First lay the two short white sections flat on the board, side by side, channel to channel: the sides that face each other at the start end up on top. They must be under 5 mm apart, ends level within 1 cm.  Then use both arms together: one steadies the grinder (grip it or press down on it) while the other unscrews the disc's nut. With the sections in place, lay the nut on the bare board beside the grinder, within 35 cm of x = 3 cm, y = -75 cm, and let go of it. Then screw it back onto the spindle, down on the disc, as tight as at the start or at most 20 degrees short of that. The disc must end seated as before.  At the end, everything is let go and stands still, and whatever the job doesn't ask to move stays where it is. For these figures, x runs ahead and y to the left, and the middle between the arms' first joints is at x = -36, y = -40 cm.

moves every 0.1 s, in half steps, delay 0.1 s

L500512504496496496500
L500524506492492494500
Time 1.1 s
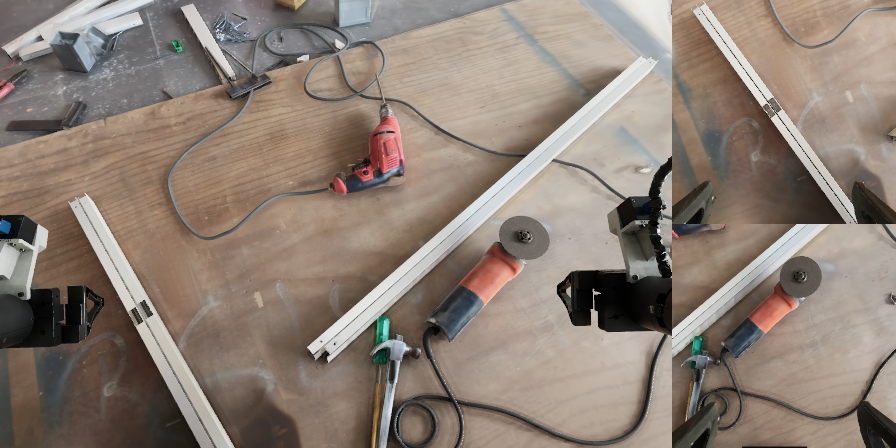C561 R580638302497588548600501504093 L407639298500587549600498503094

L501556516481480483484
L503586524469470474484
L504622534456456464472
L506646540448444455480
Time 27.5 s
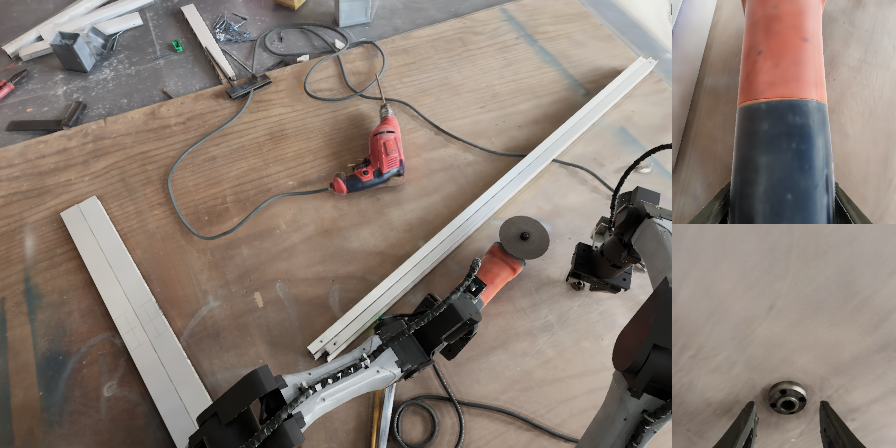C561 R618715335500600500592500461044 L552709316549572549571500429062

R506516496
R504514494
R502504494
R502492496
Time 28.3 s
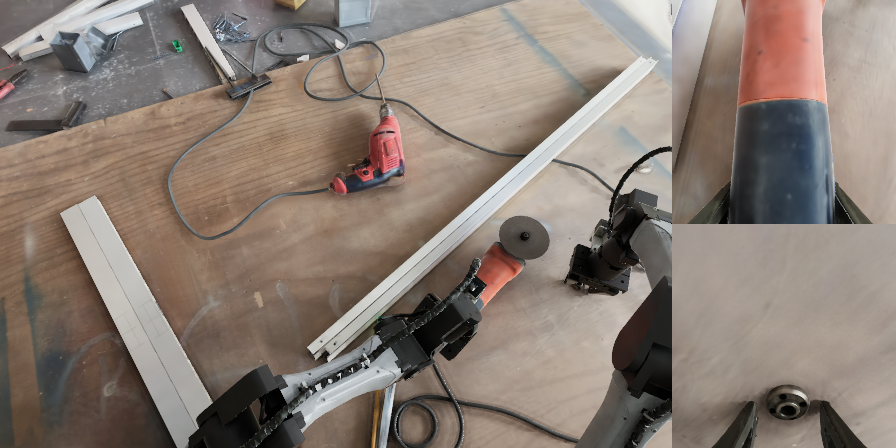C561 R618716334499600499591500459044 L552709316549572549571500429062

R504456506
R504462504
R504466504
R506468504
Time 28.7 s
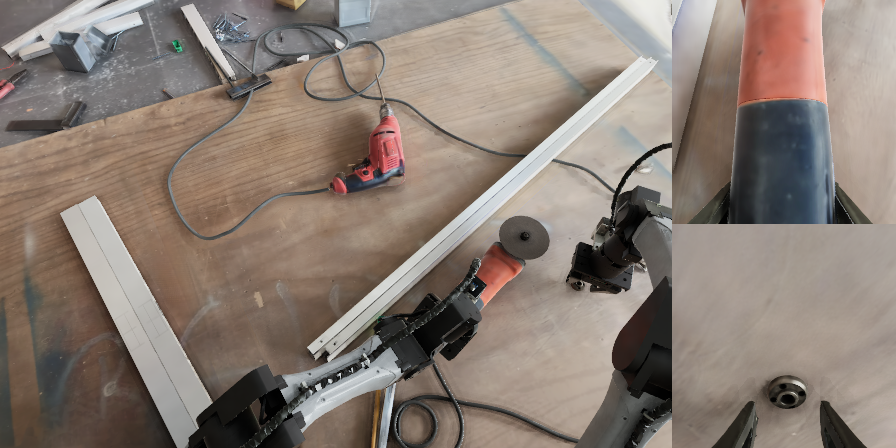C561 R618715334499600498591500459044 L552709316549572549571500429062

R506468506
R506468506
R506470506
R504474504
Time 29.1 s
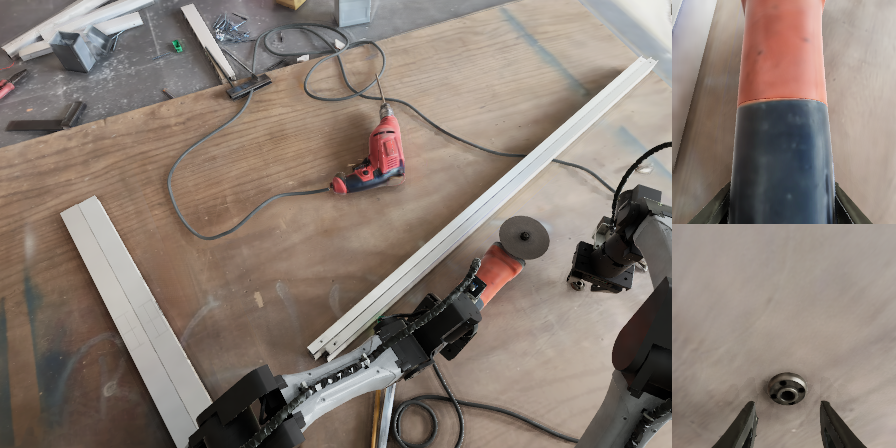C561 R618714334499600498591500459044 L552709316549572549571500429062

R504478504
R504482504
R502490502
hold
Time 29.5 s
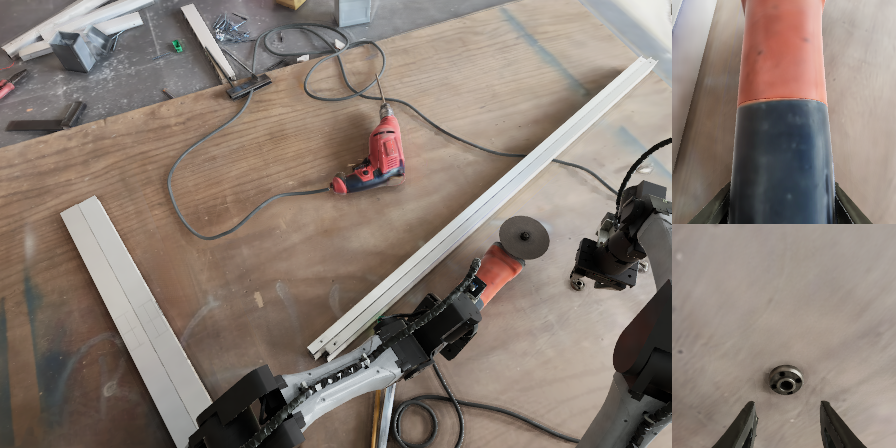C561 R618711335500600500591500459044 L552709316549572549571500429062

hold
R500504498
R500504498
R500504498
R498504498
R498504500
R498504498
R500506498
R500504498
R498514498
R496522498
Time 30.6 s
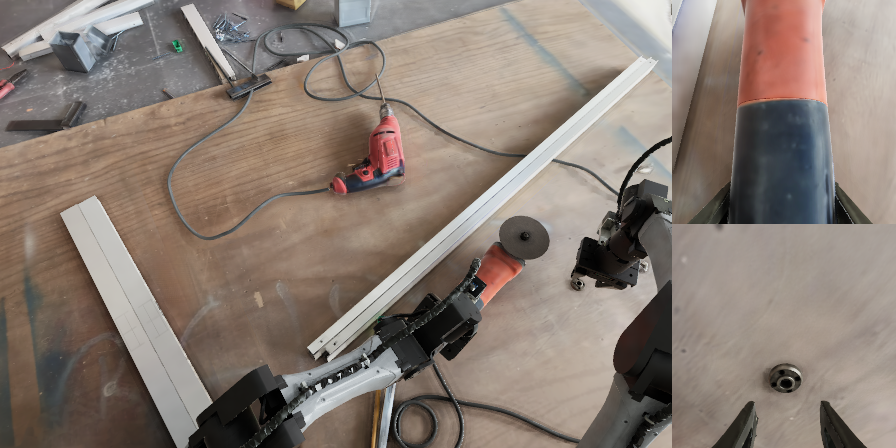C561 R618711335500600500591500459044 L552709316549572549571500429062

R498530500
R500532504
R502530506
R500532502
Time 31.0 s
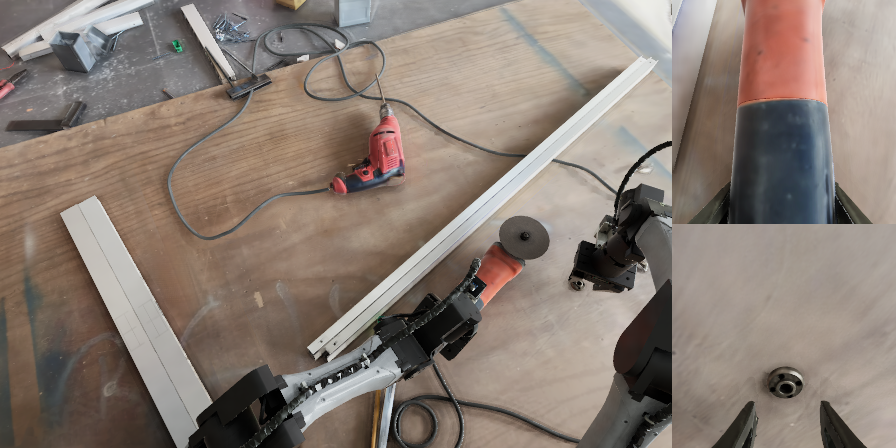C561 R618713334500600500591500459044 L552709316549572549571500429062

R500530502
R500528500
R502524500
R500524500
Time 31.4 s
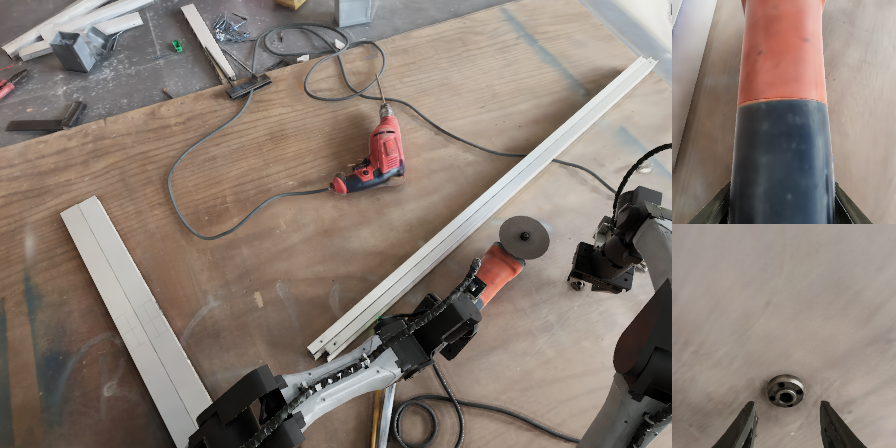C561 R618714335501600501591500459044 L552709316549572549571500429062

R498522498
R498522498
R498522498
R498522496
R498522496
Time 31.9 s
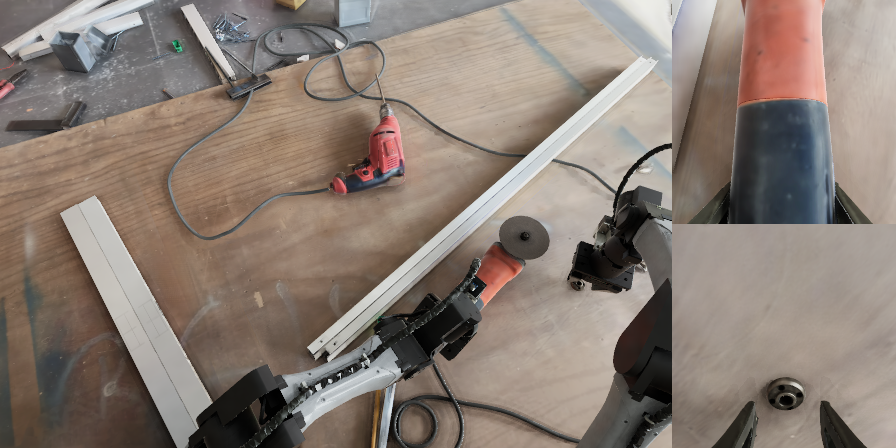C561 R618715335501600501591500459044 L552709316549572549571500429062

R498518496
R498510498
hold
hold
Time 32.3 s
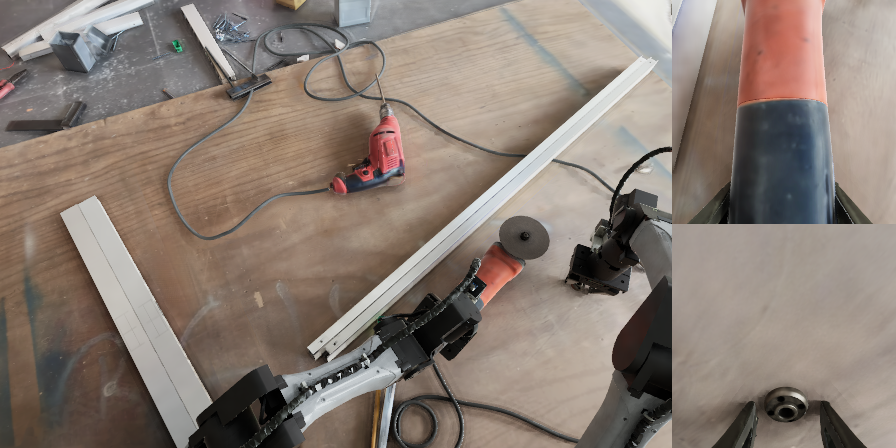C561 R618717334500600500591500459044 L552709316549572549571500429062

hold
R500500502500500502494
R500500504500500502494
R500500504500500500488
R500500506500500500488
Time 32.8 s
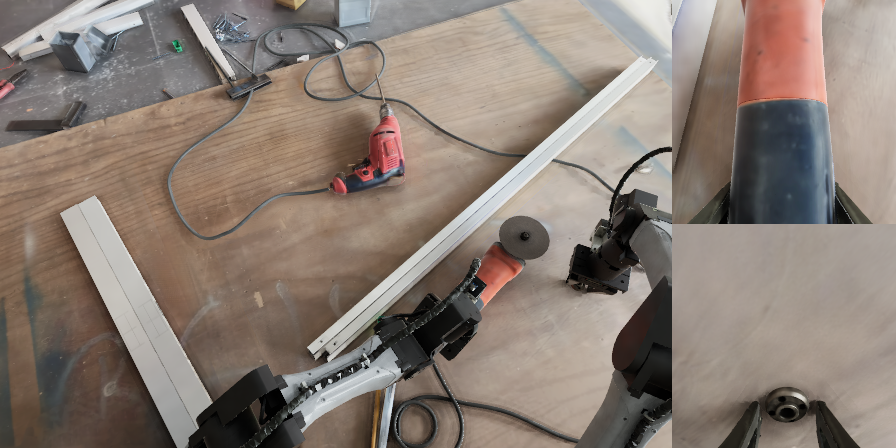C561 R618717335500600500591500459035 L552709316549572549571500429062

R502500506500500500488
R502500504500500500488
R502500504500500500488
R500500504500500500494
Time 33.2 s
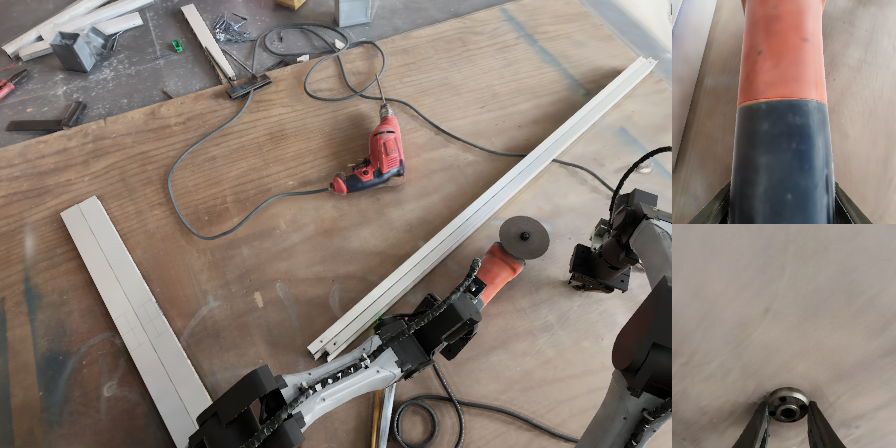C561 R618717335500600500591500459027 L552709316549572549571500429062

R500500504500500500494
R500488502500500500494
R500476500500500500504
R498444500
